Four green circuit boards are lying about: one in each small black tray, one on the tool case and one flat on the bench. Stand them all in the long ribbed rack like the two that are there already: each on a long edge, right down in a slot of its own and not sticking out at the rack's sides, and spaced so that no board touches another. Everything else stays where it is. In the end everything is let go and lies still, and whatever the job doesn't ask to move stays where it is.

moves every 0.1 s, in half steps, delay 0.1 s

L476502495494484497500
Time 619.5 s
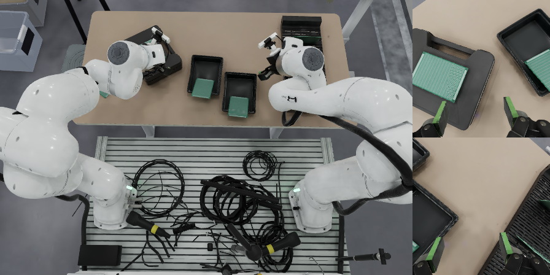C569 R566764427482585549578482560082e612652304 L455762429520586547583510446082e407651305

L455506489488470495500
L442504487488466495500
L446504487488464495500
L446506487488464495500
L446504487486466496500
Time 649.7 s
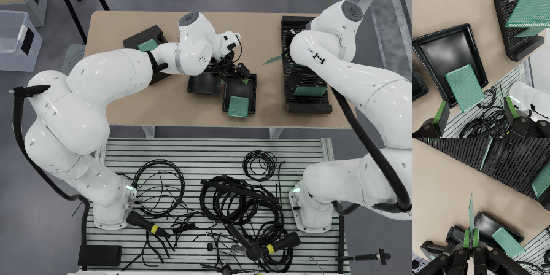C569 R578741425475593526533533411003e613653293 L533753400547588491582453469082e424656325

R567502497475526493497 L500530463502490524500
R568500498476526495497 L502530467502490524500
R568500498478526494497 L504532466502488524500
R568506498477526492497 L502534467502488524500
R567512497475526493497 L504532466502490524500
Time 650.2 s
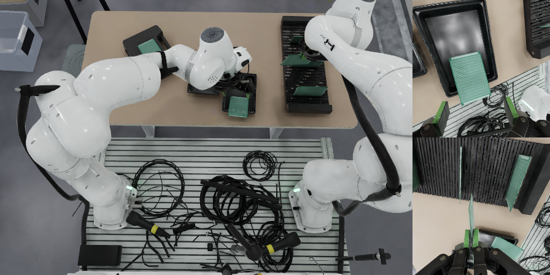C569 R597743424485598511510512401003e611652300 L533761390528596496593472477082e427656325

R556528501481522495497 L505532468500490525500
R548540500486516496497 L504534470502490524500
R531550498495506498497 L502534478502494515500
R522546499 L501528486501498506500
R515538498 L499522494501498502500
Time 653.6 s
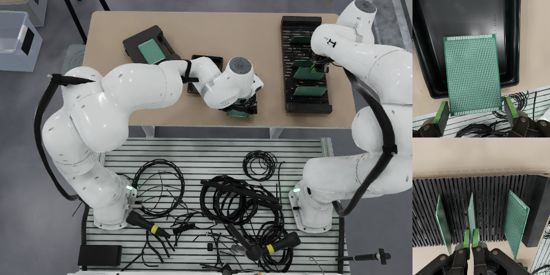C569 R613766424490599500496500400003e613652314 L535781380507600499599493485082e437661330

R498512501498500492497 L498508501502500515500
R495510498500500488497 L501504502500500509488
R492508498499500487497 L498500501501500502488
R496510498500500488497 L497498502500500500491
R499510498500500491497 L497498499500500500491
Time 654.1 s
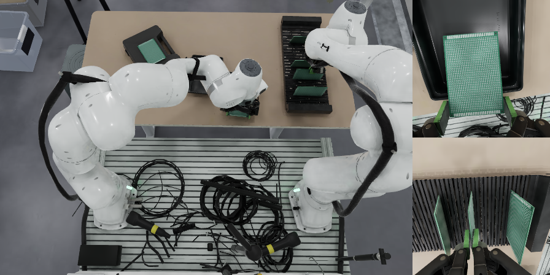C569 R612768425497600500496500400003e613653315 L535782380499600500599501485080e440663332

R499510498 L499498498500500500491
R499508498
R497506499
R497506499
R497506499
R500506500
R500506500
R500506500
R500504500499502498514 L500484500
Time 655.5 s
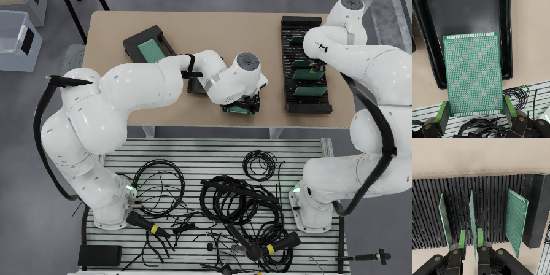C569 R611762425500600500496500400017e612652312 L535773381504600500598496483080e436660328

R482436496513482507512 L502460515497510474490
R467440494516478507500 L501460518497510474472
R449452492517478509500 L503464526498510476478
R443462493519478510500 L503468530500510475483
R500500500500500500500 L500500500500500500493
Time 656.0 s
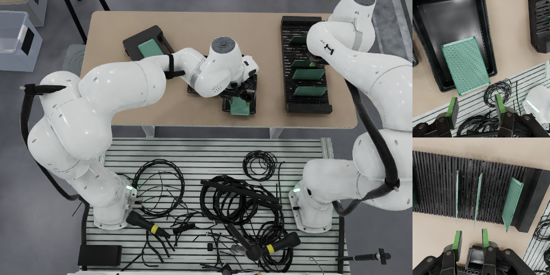C569 R603747424493599512514513402031e611652300 L536762386526597497593474475054e428656324

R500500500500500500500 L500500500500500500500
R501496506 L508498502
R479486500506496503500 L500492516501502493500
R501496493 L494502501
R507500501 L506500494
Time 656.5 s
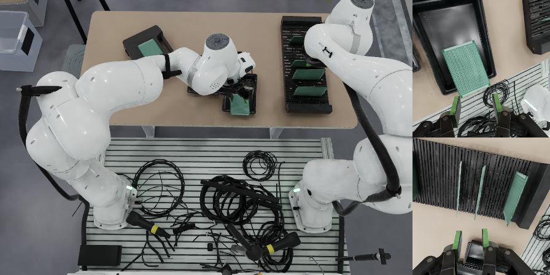C569 R601747423491599514516515403031e611652298 L535761387528596497592472474050e427656323

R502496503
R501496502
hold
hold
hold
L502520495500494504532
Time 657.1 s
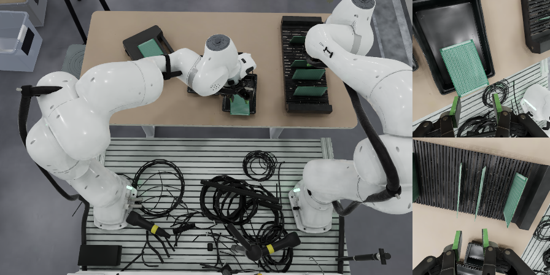C569 R601747424491599514516515403031e612652298 L536761387528596497592472473050e427656324

L503538489499490510532
L504532491499494507529
L505522497500486512520
L500518496499476519511
L503516494500484516500
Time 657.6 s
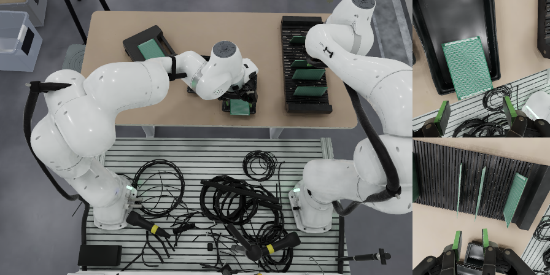C569 R601747424491599514516515403031e611652298 L536768385521598498596479484081e430657326

L505516497501490511500
L494514501500490509500
L499516494500490512500
L504514495500492509500
L502512499500496504500
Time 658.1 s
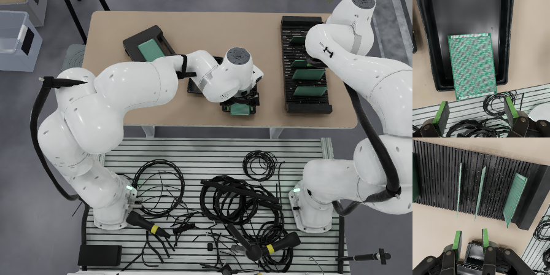C569 R601747424491599514516515403031e611652298 L537772383511599499599489494082e434659328

L501512497
L501512497
L501510497
L501504497
hold
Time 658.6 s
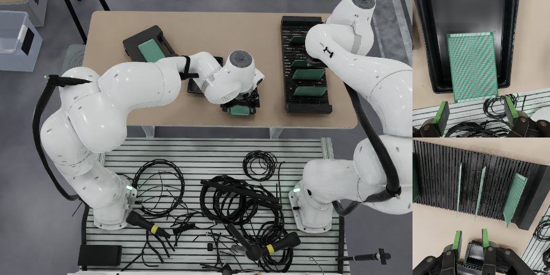C569 R601747424491599514516515403031e611652298 L537775382510599499599490495082e436660329

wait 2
L499508498
L498516497
L499520498
L501520502
L501516502
L501514502
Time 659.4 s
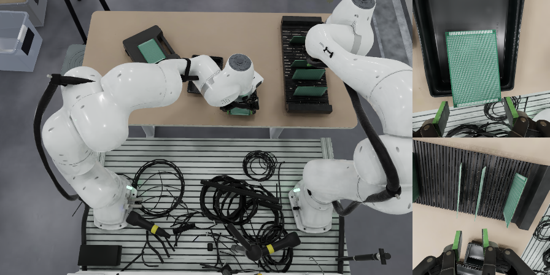C569 R601747424492599514516515403031e611652298 L537779382510599499599490495082e437661330

L505510502502500503500
L507506501
L505508502502500508500
L499508503500500512500
L499508503501500513500
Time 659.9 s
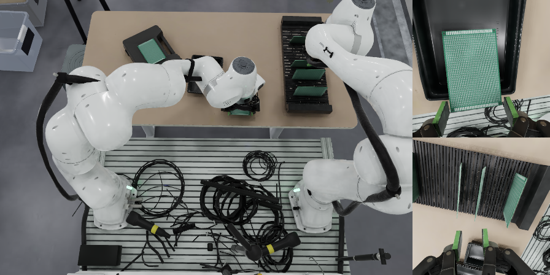C569 R601747424492599514516515403031e611652298 L537781382507600500600494495082e439662331

L503506501501500513500
L499504503500500509488
L499500503500500504488
L498500504501498502491
L496500500500500500491
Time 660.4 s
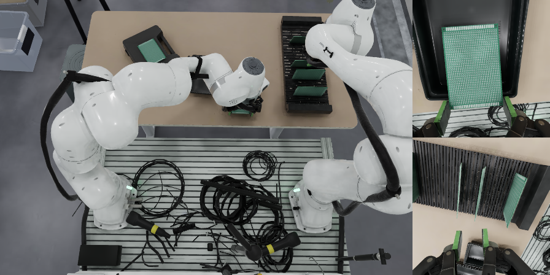C569 R601747424492599514516515403031e611652298 L538782382499600501600501495080e442664333

L496500500500500500491
hold
hold
hold
hold
R478490498504494502511 L500476500
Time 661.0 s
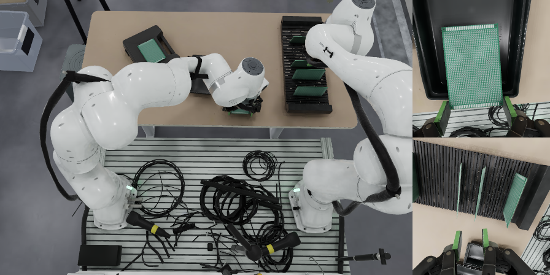C569 R601747424492599514516515403031e612653297 L537782382499600501600501495080e441663332

R459482496509486504511 L500452500
R440474492516480507509 L499432503498508488490
R440476492518480508500 L500434504497516474490
R440476492517480509500 L495444516496518465490
R439476493517480509500 L494446522496518465490
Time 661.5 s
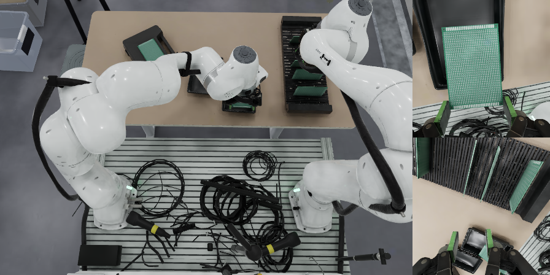C569 R590741422485596523530527408042e612653290 L538769384512599499599488488080e435659328

R439474493517480509500 L499448531496520465490
R440474492517478509500 L497454539496520465490
R440474491517478509500 L496464546496518465490
R440474495517480509500 L497466548498518464490
R439476493517480509500 L496466550498520464490
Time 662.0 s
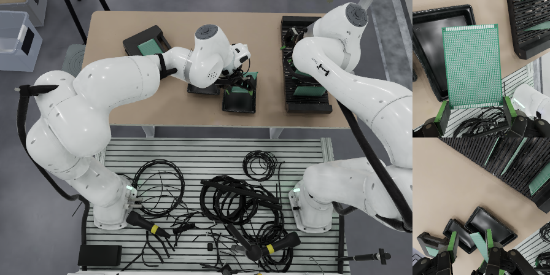C569 R574733420473591533545542421042e616655284 L537756394542591493587458473080e426656325

R439476493517480509500 L496466550496520465490
R440476492518480511500 L496466550495520464490
R440476492517478509500 L500466553495520464490
R438490500517478509500 L499470547497518467490
R438502508517480509500 L500468544498518471490
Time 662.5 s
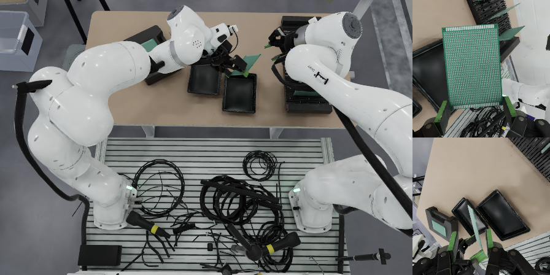C569 R559727418460583539555556438042e620656282 L535748408566573482563433461080e425657330

R449526520513486507500 L501478530497512479490
R464532522507490505500 L502486520497508486490
R475528521506494503500 L503492510500506491490
R481520515504496502500 L505494504
R484518512
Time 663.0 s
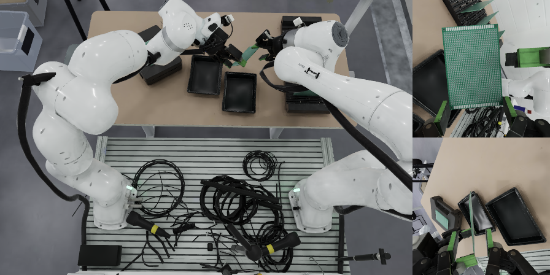C569 R548732422452577541559563450042e622654290 L535743414574562475549424457080e425659336

R491518512
R489512513
R489510509
R491510508
R492510509
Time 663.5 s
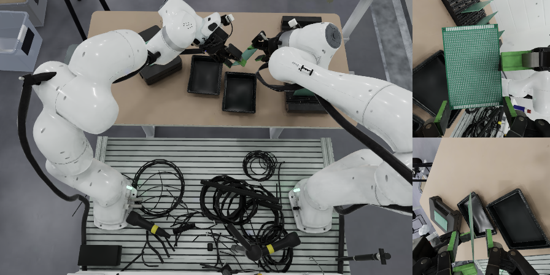C569 R546736424452577541559563450042e620653294 L535743414574562475549424457080e425659337

R492512509
R493508508
R496502505
hold
hold
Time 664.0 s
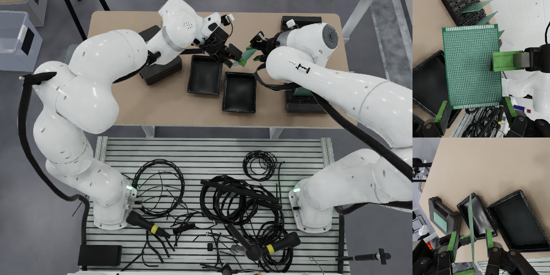C569 R545738425452577541559563450042e619653296 L535743414574562475549424457080e425659337

hold
hold
R501504502500502500486
R502504503500502500485
R501504502500502500474
R501502502500500500482
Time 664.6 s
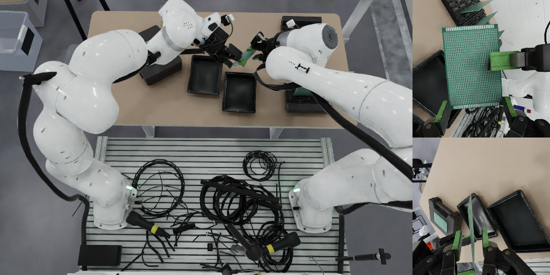C569 R545738425452577542559563450028e619653297 L535743414574562475549424457080e425659337

R501500502500500500486
R500500500500500500491
R498500501
hold
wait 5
R500502500500500500487
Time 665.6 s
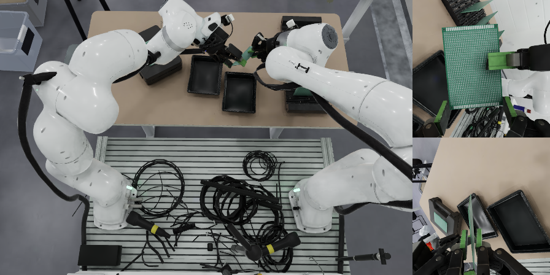C569 R545738425452577542559563450012e619653297 L535743414574562475549424457080e425659337

R500502500500500500487
R500502500500500500491
hold
hold
hold
L498498501500500500514
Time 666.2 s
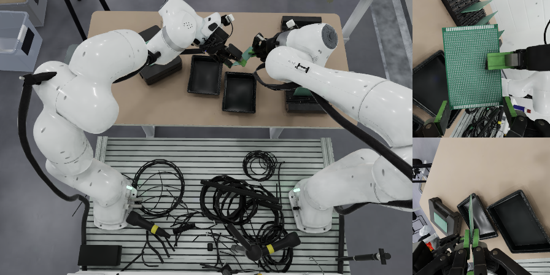C569 R545738425452577541559563450003e619653297 L535743414574562475549424457080e425659337

hold
L478484510498494505500
L459470521498490508500
R524498514496506500497 L438474524497484515500
R549500525490512499497 L436492520495480519500
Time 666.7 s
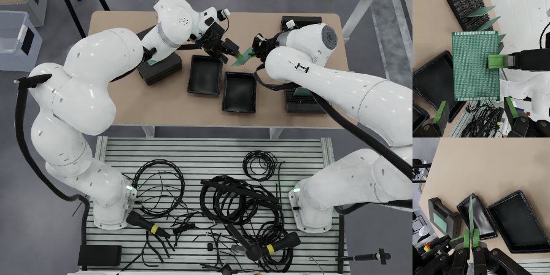C569 R546738425452577542558563449003e619653297 L530739417573565478554426461082e423658335

R567502533483518494497 L436512518496476521500
R564502533478522494497 L437514519496476518500
R561502530477526492497 L432520518495478519500
R563504531479524491497 L435520519495478519500
R563502531479524491497 L437522519496478521500
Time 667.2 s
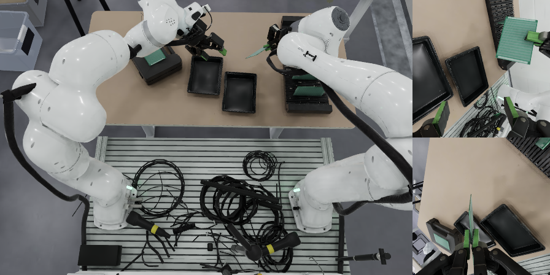C569 R562739433463585537549552429003e616652300 L513742423565576489572435477082e419655329

R563502531478524494497 L436522518497476520500
R566502532478524494497 L434520517497476520500
R563502531477524492497 L434520517496478518500
R563500531479524491497 L435520516495478519500
R565500530479526491497 L436522520495478519500
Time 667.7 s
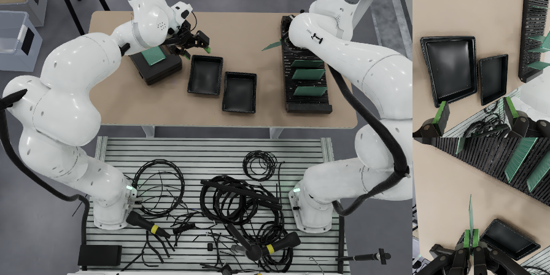C569 R578740441474593527533534412003e613652309 L496747428552585498585448496082e416654325

R568500531478526494497 L435520519496478521500
R565502530477524492497 L436520518496476521500
R564500533477524492497 L436520518497476520500
R565500530479524491497 L436520518496478518500
R567504529478524494497 L435520519495478519500
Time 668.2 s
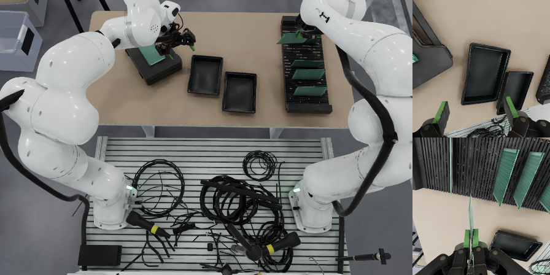C569 R594741449484598513513515402003e612654323 L479752434536593503592464517082e415654325

R567508529478526494497 L435520519496478521500
R558526522483520494497 L437520519496478521500
R551540517487514493497 L437520519495478519500
R539556503494508497497 L436520520495478519500
R533558502 L437520519496478518500
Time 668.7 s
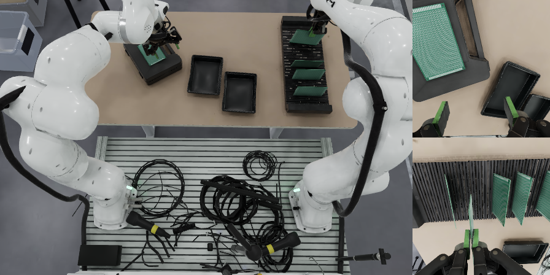C569 R609749455489599500496500400003e613658336 L462757439519598505591481538082e414654327

R518534499 L466512510498486513500
R512524498 L470514508497488511500
R511522499 L466518510497486511500
R515532498 L461522513498486513500
R512520500 L482512508499494507500
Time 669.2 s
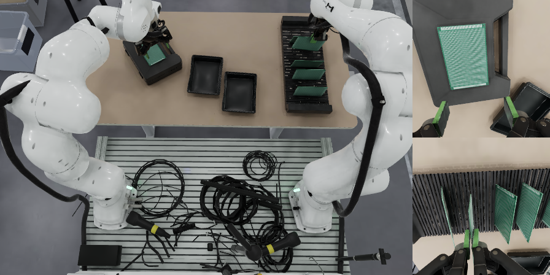C569 R613758455490599500495500400003e614659339 L451762442507600504586492551082e414655331

R506506499 L493510504
R505502497 L492518502
R505508497 L489522504
R506508499 L491518505
R506506499 L495512503
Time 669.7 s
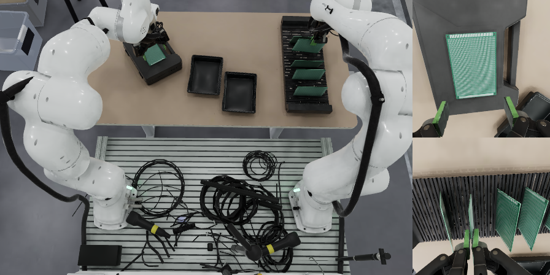C569 R614761455490599500495500400003e614659340 L448766443504600503585494552082e414656333

R506502499 L496514500
R504500500 L500516500
L500516500
L501510502
L501506502
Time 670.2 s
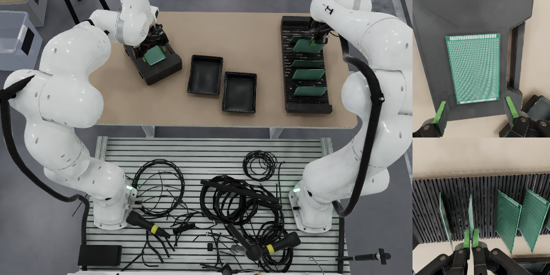C569 R614762455490599500495500400003e614659340 L447769443504600503585494552082e415656334

L502502499
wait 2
R500506500 L501506502
R498512501 L501512502501500497500
R498516501497498499497 L501516502
R497514502 L500514500
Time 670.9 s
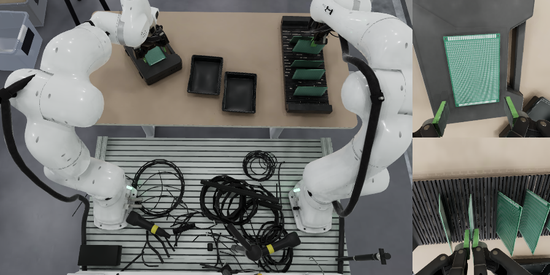C569 R615763455490599500495499400003e614660340 L447770443505600504585493552082e415657335

R498506501 L500512500
L501514502
L501514502
L501512502
L500508500
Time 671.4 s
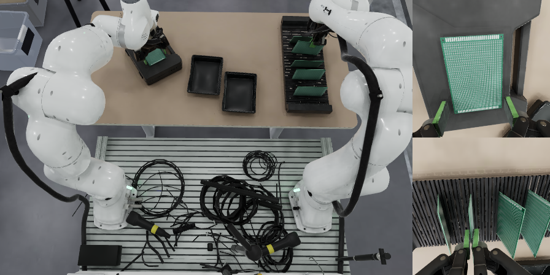C569 R614765455490599499496499400003e614660342 L447774443506600504585493552082e415657336

L500510500
L500510500
L500508500
L502506499
L503506501
